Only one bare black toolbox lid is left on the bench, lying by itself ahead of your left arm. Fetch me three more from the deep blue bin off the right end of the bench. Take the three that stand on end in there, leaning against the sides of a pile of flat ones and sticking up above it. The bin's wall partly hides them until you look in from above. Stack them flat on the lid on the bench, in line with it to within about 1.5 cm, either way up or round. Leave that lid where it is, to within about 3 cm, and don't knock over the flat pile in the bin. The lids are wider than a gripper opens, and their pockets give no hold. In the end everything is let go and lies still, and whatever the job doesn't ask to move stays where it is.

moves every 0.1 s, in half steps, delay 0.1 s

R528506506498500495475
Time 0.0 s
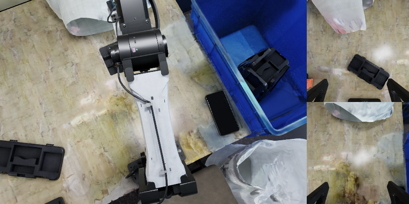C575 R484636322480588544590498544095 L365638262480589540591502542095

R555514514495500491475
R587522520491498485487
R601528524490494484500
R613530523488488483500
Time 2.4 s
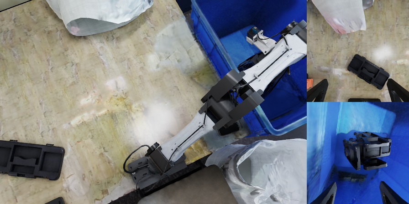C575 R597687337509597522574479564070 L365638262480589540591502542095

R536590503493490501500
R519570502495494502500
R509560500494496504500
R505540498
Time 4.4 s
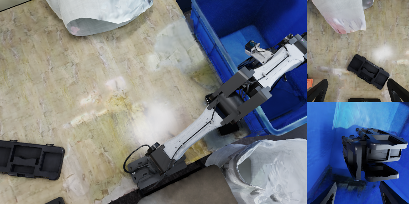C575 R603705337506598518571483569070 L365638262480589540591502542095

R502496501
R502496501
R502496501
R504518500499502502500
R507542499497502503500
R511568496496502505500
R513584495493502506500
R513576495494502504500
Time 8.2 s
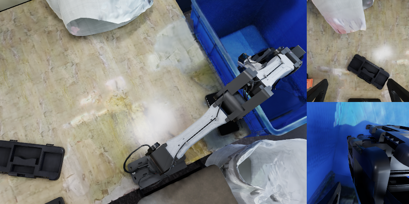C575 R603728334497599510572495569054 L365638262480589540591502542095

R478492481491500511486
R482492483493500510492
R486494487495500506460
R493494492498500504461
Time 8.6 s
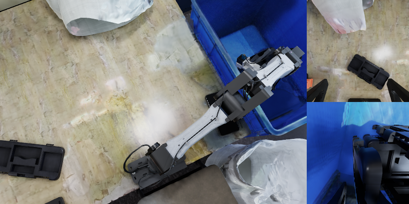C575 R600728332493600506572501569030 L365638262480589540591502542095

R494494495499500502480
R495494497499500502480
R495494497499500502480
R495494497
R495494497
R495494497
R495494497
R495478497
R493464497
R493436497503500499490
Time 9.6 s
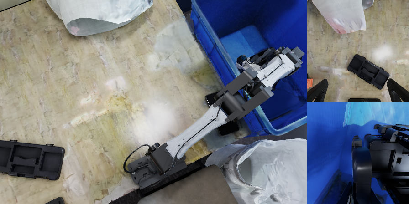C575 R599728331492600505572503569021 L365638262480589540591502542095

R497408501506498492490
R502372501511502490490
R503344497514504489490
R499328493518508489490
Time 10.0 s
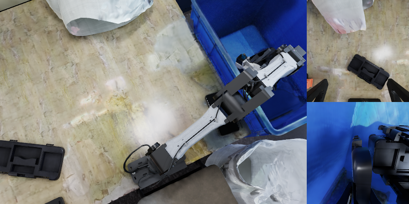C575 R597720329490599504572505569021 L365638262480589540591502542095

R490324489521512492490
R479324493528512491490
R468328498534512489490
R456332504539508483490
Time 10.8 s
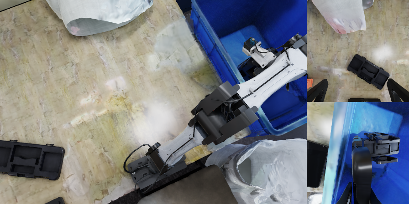C575 R585674322503596527575480563021 L365638262480589540591502542095

R442360535560494459490
R430366538560488459490
R423370539560484459490
R407378534560480461490
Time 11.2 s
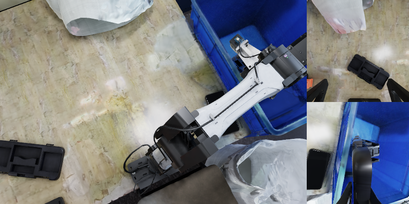C575 R573658321517587546569456558021 L365638262480589540591502542095

R395386531559476463490
R383400525557472467490
R373412523554468470490
R365430517548462476490
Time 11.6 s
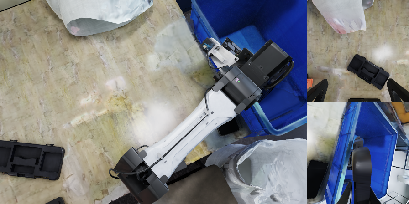C575 R555647320525572565553434553021 L365638262480589540591502542095

R360446513541460482490
R362460507537458486490
R361470505534456487490
R366478500531456490490
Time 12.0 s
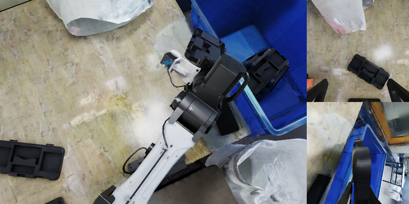C575 R531646318514562578537424554021 L365638262480589540591502542095

R367480498530454492490
R370484495528454495490
R374490491528454497490
R382494490526456501490
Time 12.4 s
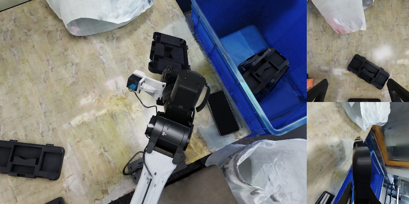C575 R507651313492557582519420557021 L365638262480589540591502542095

R389496489525458503490
R393494488524458505490
R395490489525458507490
R397490490526458510490
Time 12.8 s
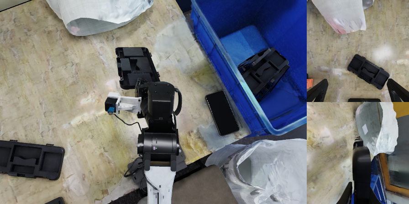C575 R487660307468557576502421561021 L365638262480589540591502542095

R395488489528458511490
R390486489529460513490
R388482490528460515490
R383478492531462519490
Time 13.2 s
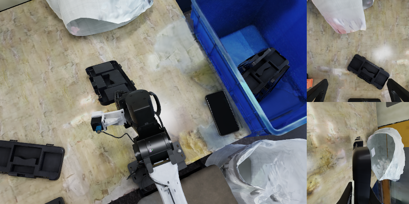C575 R469669299448558563484421559021 L365638262480589540591502542095

R377478494531462523490
R365478497535462525490
R358474499539464529490
R350468495544466533490
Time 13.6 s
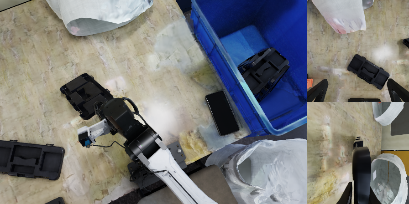C575 R451678293433555549469419549021 L365638262480589540591502542095

R350470491544468533490
R359466481543470535490
R368462475542472537490
R390452467538474537490
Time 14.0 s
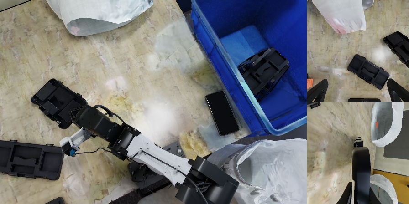C575 R431685288421547540463412530021 L365638262480589540591502542095

R407444462533476537490
R432438460526478534490
R446432464522482534490
R461428480516488532490
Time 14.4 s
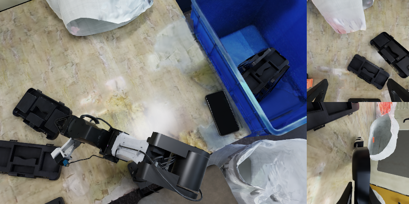C575 R420689281415541533462409515021 L365638262480589540591502542095

R468426492514494533490
R473428501511498529490
R475432502509498528490
R476436500508498526490
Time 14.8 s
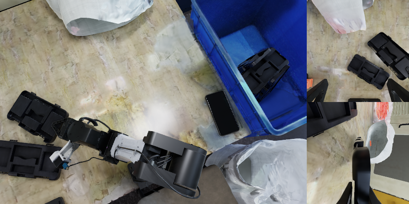C575 R419688279413538531464408512021 L365638262480589540591502542095

R476436500508498526490
R476438500508498526490
R479444503507500523490
R482452505506500520490
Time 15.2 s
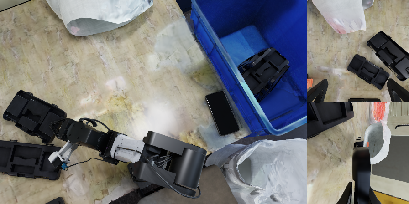C575 R417685278411534530467406510021 L365638262480589540591502542095

R487462505504502515490
R491474505502502510490
R495488502
hold
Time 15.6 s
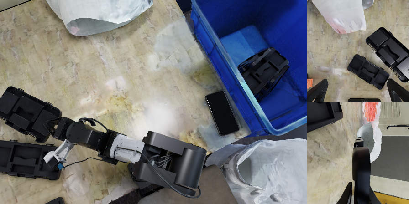C575 R415680279409527531474404508021 L365638262480589540591502542095

hold
R502506501
R502506501
R502506501
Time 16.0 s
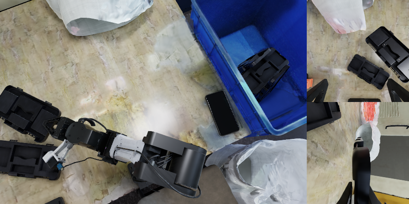C575 R415679279409526531475403507021 L365638262480589540591502542095

R502504501
R502504501
R502506501
R502504501
R502504501
R498502479499492497490
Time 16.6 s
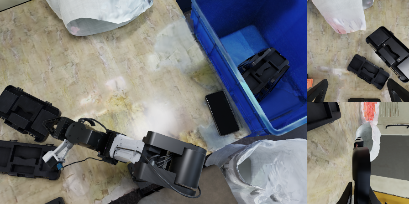C575 R415679279409526531475403508021 L365638262480589540591502542095

R492498459500484500490
R488492435500474500490
R488486422499470502490
R486488410501464503490
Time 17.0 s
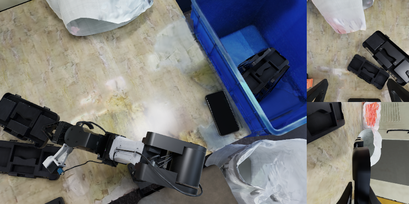C575 R414680273407528525473404507021 L365638262480589540591502542095

R483494402501462503490
R483510407501464503490
R485522414501468503490
R488534435501476503490
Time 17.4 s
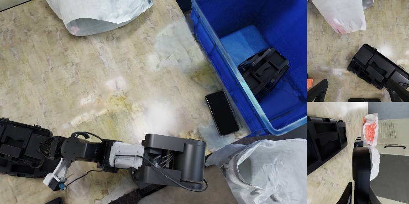C575 R412681259404528508472404503021 L365638262480589540591502542095

R493536448502482505490
R498532466503490508490
R501528474502494510490
R502512486501498512490
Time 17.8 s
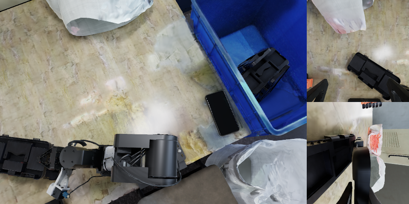C575 R410689251405531500469405501021 L365638262480589540591502542095

R506512492501498507490
R509506495
R511504496
R511502496
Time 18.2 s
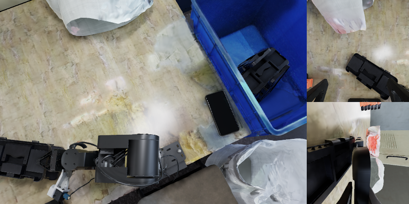C575 R409691250404528499472404500021 L365638262480589540591502542095

R511504496
R512506499
R512506499
R510506498
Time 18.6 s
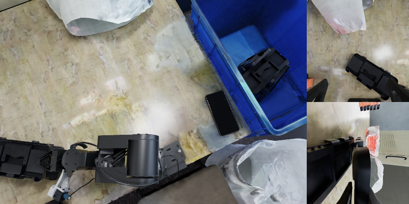C575 R410690250404527499473404500021 L365638262480589540591502542095

R503502497
hold
hold
hold
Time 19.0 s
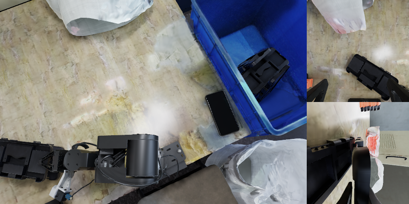C575 R410691249404527499473404500021 L365638262480589540591502542095

hold
hold
R500504500500500500540
R500506500500500500540
R497508501499500488540
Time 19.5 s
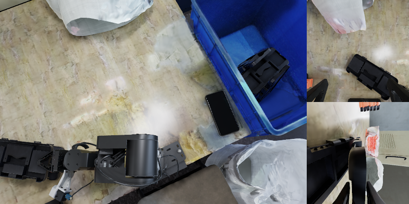C575 R410691249404526499474404500043 L365638262480589540591502542095

R495508502497500477511
R493508501497500468506
R490508502496500461500
R501528503496500452500
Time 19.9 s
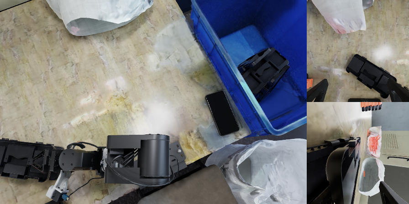C575 R408689249405531499469405500069 L365638262480589540591502542095

R514544502495502445500
R536546499494502455500
R549540498495502467500
R563534498497502479500
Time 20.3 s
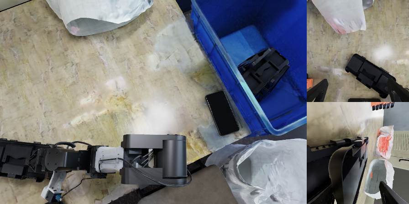C575 R408690249411546499454411501069 L365638262480589540591502542095

R568530496497500483500
R569512503497500488500
R566490515498500490500
R555468523498502490500
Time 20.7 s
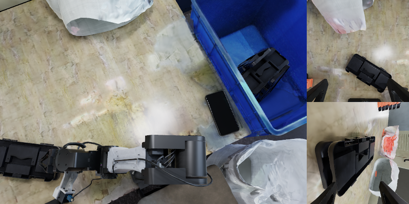C575 R417691249413549498451413502069 L365638262480589540591502542095

R552464526497500488500
R540490514498496481500
R525506503498494481500
R516518494498494481500
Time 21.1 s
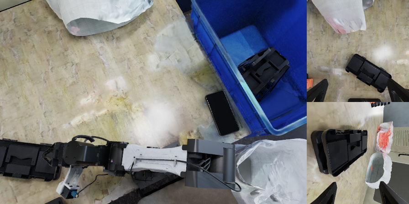C575 R422683253412547500453412503069 L365638262480589540591502542095

R513518495498494486500
R508508497498496490500
R505502498499496493500
hold
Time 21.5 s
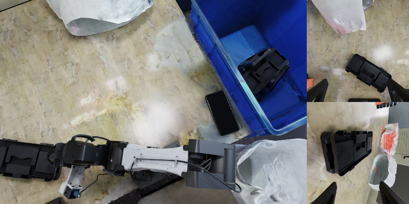C575 R424685253415552499448415503069 L365638262480589540591502542095

hold
hold
hold
hold
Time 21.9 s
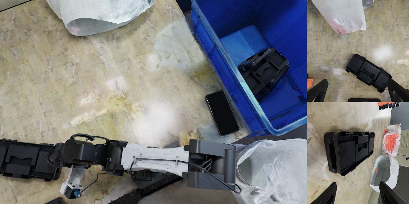C575 R424685253416554497446416503069 L365638262480589540591502542095

R497494501
R497494501
R509492519496510505500
R520492538490518502500
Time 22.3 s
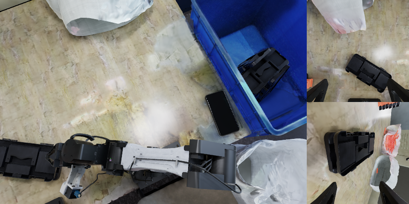C575 R424685253416554498446416503069 L365638262480589540591502542095

R535492558484528501500
R546504563477532498500
R557514568471538496500
R563520569468540494500
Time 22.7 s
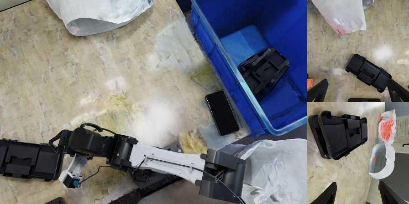C575 R428679264413549509453413515069 L365638262480589540591502542095

R568528567466542493500
R568532562463542494500
R568530558463540494500
R567528555464540497500
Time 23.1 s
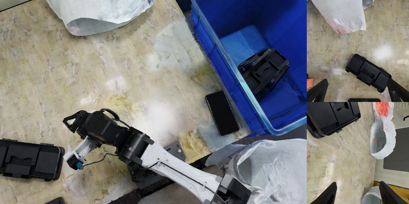C575 R437676278416547525463414535069 L365638262480589540591502542095

R567524551463540499500
R565512550466542502500
R563504549469542506500
R563498549470542508500
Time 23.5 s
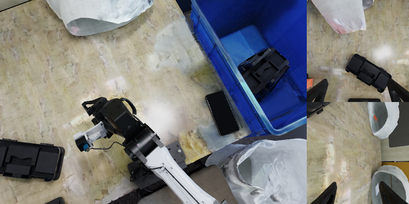C575 R449677290424551540475420555069 L365638262480589540591502542095

R566498548470542508500
R567496546471542511500
R566496543471542511500
R567500542470542513500
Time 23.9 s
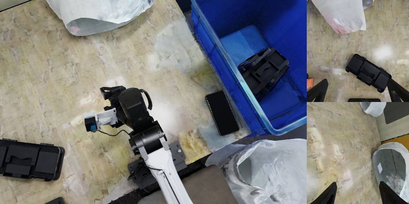C575 R461674301434552554495426567069 L365638262480589540591502542095

R568502540470542513500
R569502541470542513500
R572500540471542515500
R574500540473542516500
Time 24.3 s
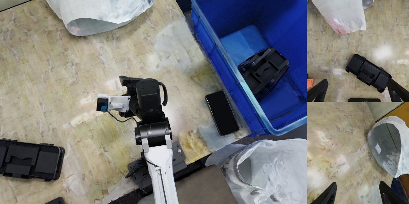C575 R474672310447556564517433573069 L365638262480589540591502542095

R576500539474542519500
R577500538474542519500
R581498539476542520500
R584498538477542522500
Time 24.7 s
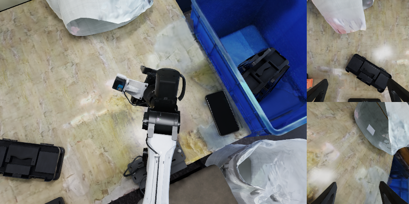C575 R489670318460559570540443572069 L365638262480589540591502542095

R586498537477542522500
R589498536478544523500
R591496537478544523500
R593500536479544526500
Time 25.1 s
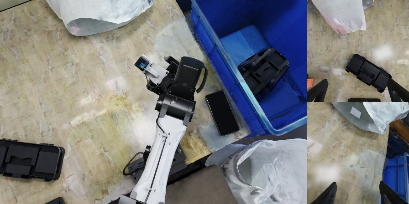C575 R506669326473564572561454564069 L365638262480589540591502542095

R598500536479546526500
R601502535481546527500
R603506534481546527500
R608508532481548527500
